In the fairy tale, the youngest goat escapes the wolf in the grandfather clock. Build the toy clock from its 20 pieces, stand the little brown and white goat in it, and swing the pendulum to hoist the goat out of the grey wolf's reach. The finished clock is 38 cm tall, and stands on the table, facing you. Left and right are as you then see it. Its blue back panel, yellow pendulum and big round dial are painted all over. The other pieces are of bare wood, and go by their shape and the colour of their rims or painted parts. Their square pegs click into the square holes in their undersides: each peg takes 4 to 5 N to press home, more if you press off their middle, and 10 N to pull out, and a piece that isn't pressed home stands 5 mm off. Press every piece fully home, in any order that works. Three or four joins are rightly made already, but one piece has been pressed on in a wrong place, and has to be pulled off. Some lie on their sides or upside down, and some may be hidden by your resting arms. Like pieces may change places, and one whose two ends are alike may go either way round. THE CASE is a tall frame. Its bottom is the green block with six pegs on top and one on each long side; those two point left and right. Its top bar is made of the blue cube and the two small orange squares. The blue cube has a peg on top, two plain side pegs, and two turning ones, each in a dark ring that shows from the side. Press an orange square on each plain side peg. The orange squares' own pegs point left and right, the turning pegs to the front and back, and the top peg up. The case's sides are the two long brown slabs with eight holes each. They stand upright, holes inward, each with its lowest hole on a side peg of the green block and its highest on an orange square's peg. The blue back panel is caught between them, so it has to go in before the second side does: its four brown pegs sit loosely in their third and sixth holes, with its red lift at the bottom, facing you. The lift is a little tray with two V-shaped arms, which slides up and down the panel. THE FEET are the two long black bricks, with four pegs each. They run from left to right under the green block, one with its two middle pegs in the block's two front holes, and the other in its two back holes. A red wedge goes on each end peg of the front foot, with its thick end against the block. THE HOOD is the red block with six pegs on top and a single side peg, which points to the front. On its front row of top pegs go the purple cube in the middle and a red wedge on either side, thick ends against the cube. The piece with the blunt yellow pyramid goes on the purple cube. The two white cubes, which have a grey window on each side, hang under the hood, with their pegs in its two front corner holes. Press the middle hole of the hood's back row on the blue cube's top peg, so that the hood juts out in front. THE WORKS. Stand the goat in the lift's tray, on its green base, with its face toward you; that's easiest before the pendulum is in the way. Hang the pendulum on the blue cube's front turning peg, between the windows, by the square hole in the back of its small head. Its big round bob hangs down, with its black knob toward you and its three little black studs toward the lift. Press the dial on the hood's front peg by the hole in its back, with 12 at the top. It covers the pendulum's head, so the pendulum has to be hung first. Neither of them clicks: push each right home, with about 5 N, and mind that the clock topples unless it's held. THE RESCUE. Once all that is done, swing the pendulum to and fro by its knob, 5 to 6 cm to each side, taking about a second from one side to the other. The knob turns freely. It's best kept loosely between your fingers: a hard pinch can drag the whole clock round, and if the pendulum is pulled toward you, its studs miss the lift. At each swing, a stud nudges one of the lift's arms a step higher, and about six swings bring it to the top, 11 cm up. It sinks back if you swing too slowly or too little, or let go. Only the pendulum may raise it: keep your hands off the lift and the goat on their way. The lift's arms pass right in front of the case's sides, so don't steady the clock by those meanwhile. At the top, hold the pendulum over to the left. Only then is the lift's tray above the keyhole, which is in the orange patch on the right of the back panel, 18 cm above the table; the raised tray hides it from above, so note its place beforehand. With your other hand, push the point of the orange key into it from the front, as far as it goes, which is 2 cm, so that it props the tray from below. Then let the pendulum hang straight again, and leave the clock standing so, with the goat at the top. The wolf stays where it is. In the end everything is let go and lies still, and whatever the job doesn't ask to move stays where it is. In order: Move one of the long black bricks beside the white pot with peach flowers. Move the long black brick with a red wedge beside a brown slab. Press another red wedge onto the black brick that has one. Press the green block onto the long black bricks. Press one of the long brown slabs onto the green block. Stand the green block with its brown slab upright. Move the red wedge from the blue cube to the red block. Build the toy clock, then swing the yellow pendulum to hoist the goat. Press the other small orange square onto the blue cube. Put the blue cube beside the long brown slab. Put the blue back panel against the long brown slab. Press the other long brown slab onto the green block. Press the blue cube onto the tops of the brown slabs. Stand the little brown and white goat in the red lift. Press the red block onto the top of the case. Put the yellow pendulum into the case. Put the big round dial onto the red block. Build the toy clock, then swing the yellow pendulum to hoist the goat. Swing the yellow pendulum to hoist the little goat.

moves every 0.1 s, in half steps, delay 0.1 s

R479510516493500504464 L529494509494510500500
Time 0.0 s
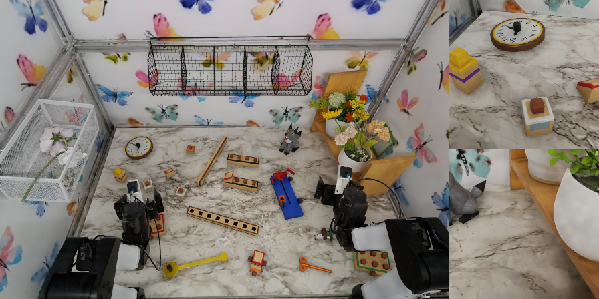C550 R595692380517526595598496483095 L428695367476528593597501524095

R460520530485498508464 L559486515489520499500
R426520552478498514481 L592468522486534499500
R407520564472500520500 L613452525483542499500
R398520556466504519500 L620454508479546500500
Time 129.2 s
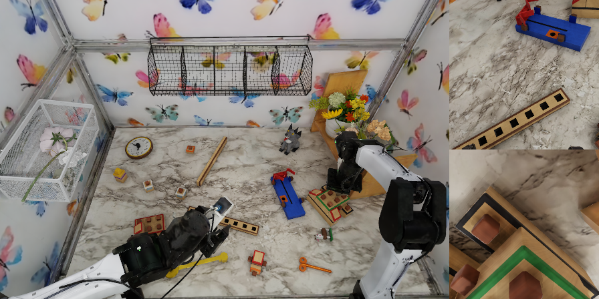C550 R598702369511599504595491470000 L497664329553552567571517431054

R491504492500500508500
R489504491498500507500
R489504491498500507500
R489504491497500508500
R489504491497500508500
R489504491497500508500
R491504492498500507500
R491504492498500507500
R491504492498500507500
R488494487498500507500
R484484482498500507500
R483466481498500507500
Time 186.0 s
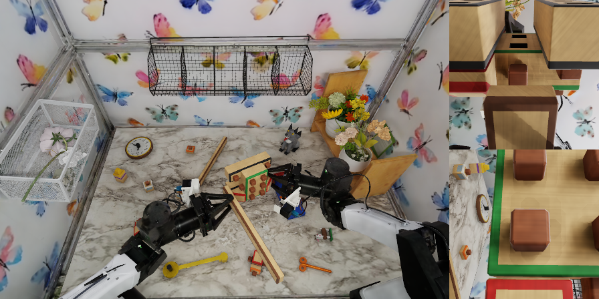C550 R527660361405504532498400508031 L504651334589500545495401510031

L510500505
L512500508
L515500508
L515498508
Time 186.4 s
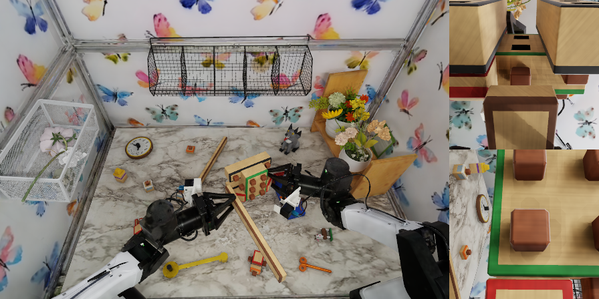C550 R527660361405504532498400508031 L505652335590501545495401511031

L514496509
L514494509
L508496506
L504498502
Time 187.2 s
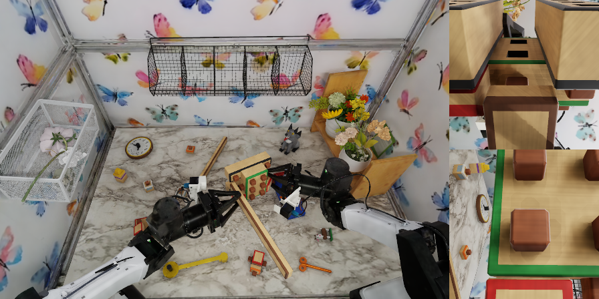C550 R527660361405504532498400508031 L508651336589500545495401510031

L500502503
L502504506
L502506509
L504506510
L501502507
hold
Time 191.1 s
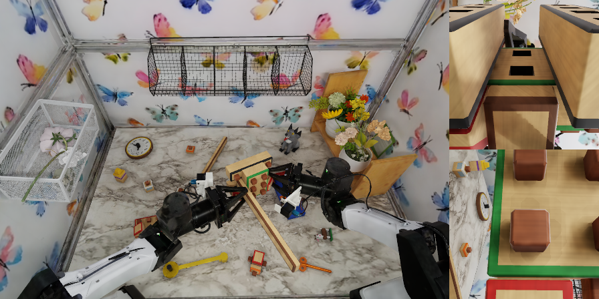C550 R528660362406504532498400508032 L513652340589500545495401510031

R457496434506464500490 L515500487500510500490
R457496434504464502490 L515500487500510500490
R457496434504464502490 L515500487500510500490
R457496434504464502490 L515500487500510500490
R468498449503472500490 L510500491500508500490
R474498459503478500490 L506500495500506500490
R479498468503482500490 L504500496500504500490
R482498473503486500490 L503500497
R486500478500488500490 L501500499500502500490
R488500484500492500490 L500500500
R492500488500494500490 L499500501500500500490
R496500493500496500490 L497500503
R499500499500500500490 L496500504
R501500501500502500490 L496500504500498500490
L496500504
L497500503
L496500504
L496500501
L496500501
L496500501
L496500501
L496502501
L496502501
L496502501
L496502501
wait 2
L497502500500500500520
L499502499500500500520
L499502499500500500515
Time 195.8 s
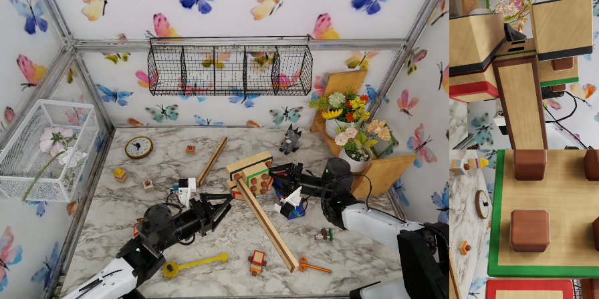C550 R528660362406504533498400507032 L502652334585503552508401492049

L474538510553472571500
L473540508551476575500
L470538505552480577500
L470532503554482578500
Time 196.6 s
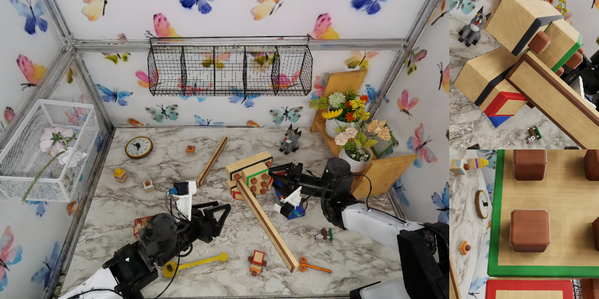C550 R528660362406504533498400507032 L497653332570516569562440450049

R498514515486510496490 L464520492551494581500
R494524532472520493490 L465516491551496578500
R498532555454534485490 L471516491546498569500
R504532577445546480490 L475510490540500560500
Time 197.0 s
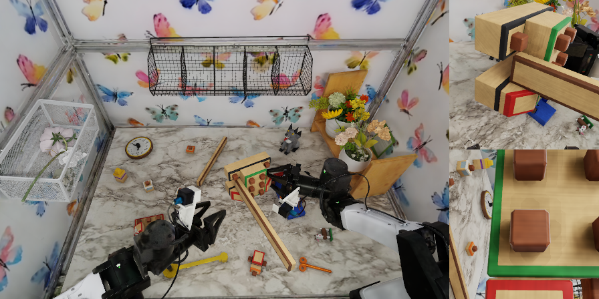C550 R527662362407508535497401514032 L493651330565518574576476440049

R518530580441556472490 L483508493530502548500
R527540572438560467490 L489506494523502538500
R534544556443558463490 L492510497513502526500
R536542546448556460490 L493512498507500517500
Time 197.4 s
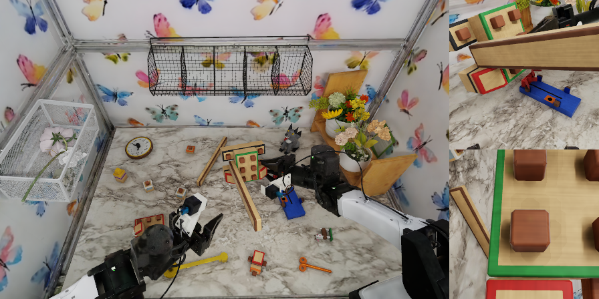C550 R527665374419529551492409540032 L492650328563518576577501436049

R536536535459550456490 L492514500503498513500
R535528528467544454490 L493512501501498510500
R533524522477538451490 L497514503501498510500
R533522516482532447490 L500516506498498510500
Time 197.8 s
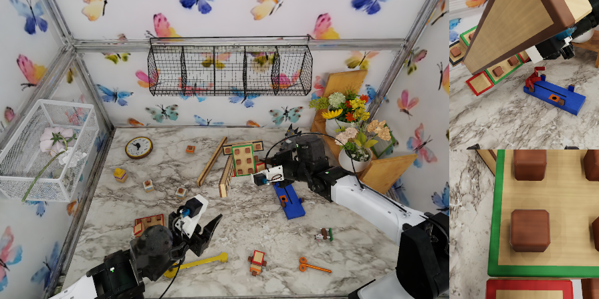C550 R529671379440555558486421560032 L491650328562518576577505436049

R532520512488526444490 L500516506498498510500
R532518509491522441490 L500516506500498508500
R534514508494516439490 L498514504498500507500
R534512505497512436490 L497512503498500507500
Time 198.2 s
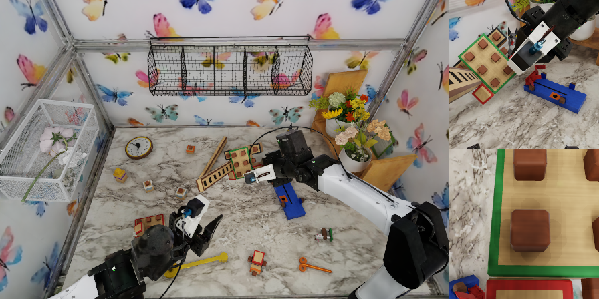C550 R530676381464573558474432569032 L492650328562519576577506436049

R534508502500506433490 L499512501500500506500
R534506499501502432490 L499512501500500506500
R534502496500498431490 L499512501500500506500
R534498496500496431490 L499512501498500507500
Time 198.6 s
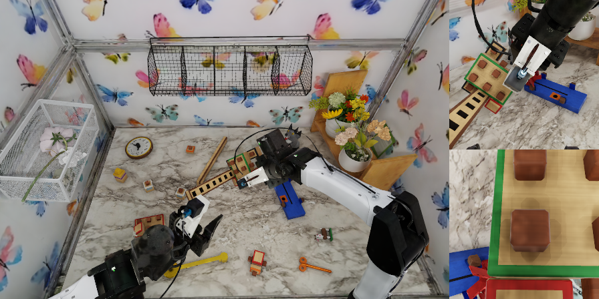C550 R531681380487582556458444572032 L492650328562519576577506436049

R534492494501494429490 L499512501
R536488492500492428490 L499512501
R536482492501490426490 L499512501
R537478494502488424490 L499512501
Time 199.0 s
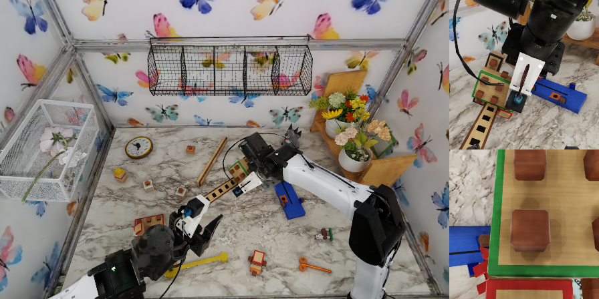C550 R531683380509583556442459570032 L492650328562519576577506436049

R537472491502488424490 L499512501
R537468491502486421490 L499510501
R523466496506484428490 L499506501
R511464501507484435490
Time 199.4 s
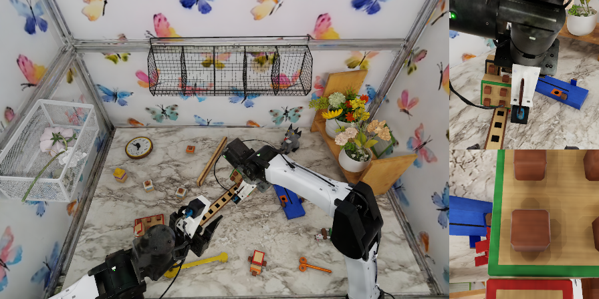C550 R530683379527577558428476566032 L491652328562521576576508436049

R502480506506484447490
R495494510504486456490
R517510501499490460490
R531518496496494463490
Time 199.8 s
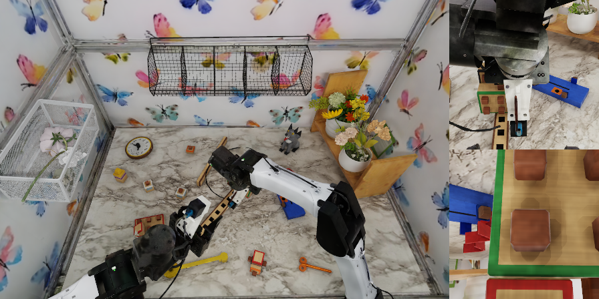C550 R526685379534571561421487560032 L491652328562521576576508436049

R539510495499496469490
R539506495500496470490
R533502498500496473490
R533500500500496476490
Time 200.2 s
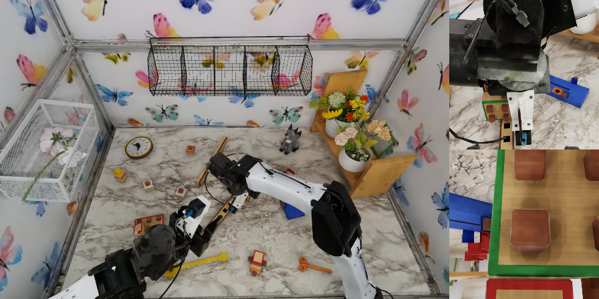C550 R526689378537570561420491559032 L491652328561521576576508436049

R533506500498498477490
R534510499497498479490
R534516499497498479490
R534520499497500479490
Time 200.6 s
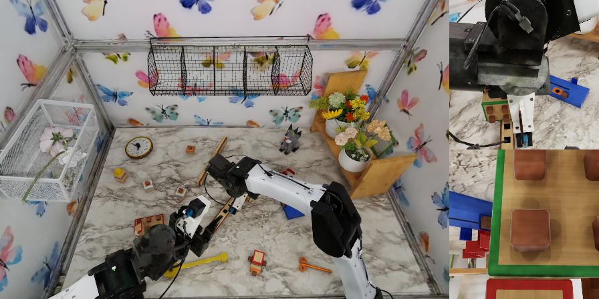C550 R526689378537569562419491557032 L491652328561521576576508436049

R533520500497500479490
R533520500494500478490
R534510508496500480490
R537500515496500480490
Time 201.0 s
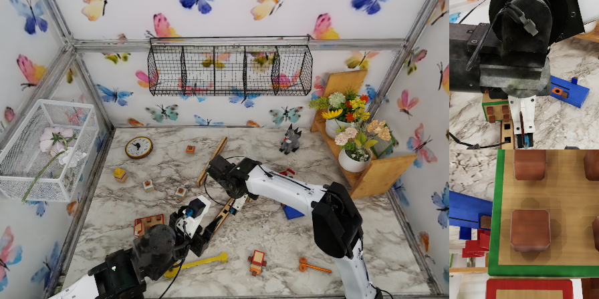C550 R526689378536568563418491557032 L491652328561521576576508436049

R537500515496500480490
R536500513496502480490
R535502509494500478490
R531502505494500478490
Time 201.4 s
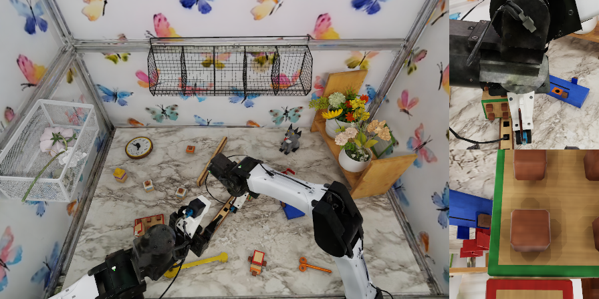C550 R526689379536568563419490558032 L491652328561521576576508436049

R531502502494500478490
R531502502494500478490
R531502502494498478490
R531502502494498478490
R531502502494500478490
R531502502494500478490
R531502502494500478490
R531502502494500478490
R531502502494500478490
R538500504489500470490
R545500503485500459490
R545500503487500461490
R547500498489500464490
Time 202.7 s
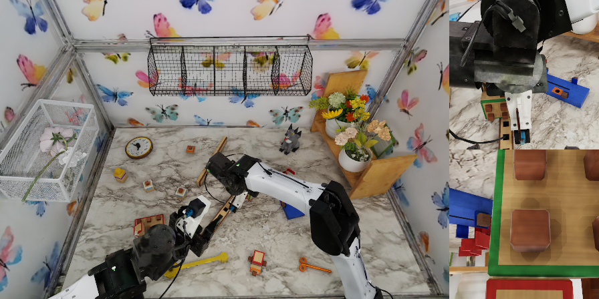C550 R526689380538569562419493558032 L491652328561521576576508436049

R543500497492500470490
R536498498496500474490
R530498497497500479490
R523498496498500483490
R522500494498500483490
R523500496498500483490
R524500497498500483490
R524500497498500483490
R526500496498500483490
R524500497498500483490
R524500497498500483490
R524500497498500483490
R524500497498500483490
R524500497498500483490
R524500497497500484490
R524500497498500486490
R520500496498500486490
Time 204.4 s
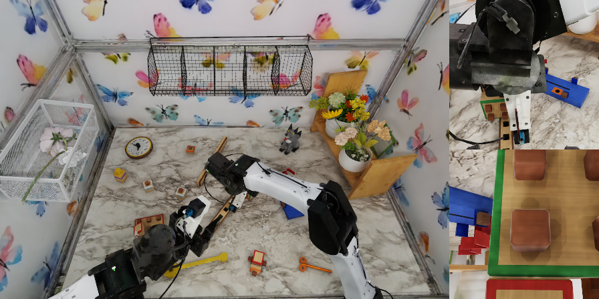C550 R526689380539568562418494557032 L491652328561521576576508436049

R519500494497500487490
R519500494497500487490
R519500497495500488490
R519500497496500490490
R517500495496500490490
R517500495496500490490
R519500497495500488490
R519500497495500488490
R517500495495500488490
R517500495496500490490
R526498496495500486490
R531498496494500481490
R536498495493502480490
R536498495493502480490
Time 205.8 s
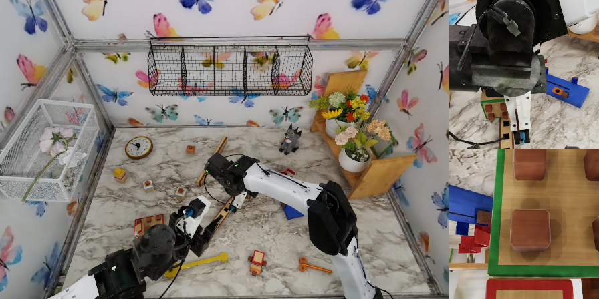C550 R526689380539567563418494557032 L491652328561521576576508436049

R531498496494500481490
R520498496495500486490
R512500495496500490490
R506500498498498494490
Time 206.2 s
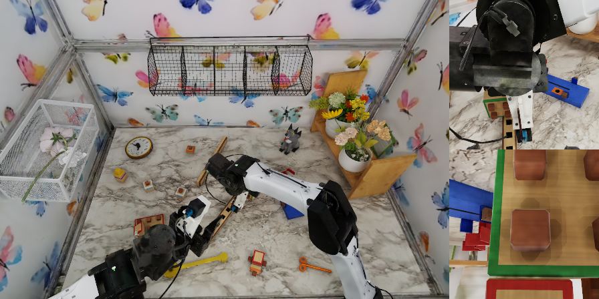C550 R527689380541567562419496558032 L491652328561521576576508436049

R506500498498498494490
R509500498498500494490
R510500496496500493490
R510500496496500493490
R510500496496500493490
R510500496496500493490
R510500496496500493490
R509500498498500494490
R506500498498500494490
R506500498498498494490
R506500498498498494490
R506500498498500494490
R506500498498500494490
R506500498498498494490
R509500498498500494490
R506500498498500494490
R506500498498498494490
R506500498499500496490
R506502498500500500490
R507502496500500500514
R507502496500500500509
R509502495499500499507
R506496495
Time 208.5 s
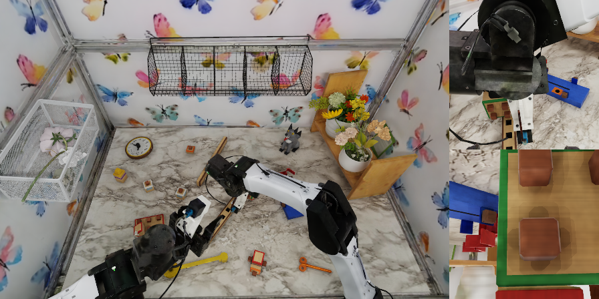C550 R527690380542566563419496558041 L491652328561521576576508436049

R504482483496500498500
R503470470493498495500
R493458456491500502500
R479450446491500508500
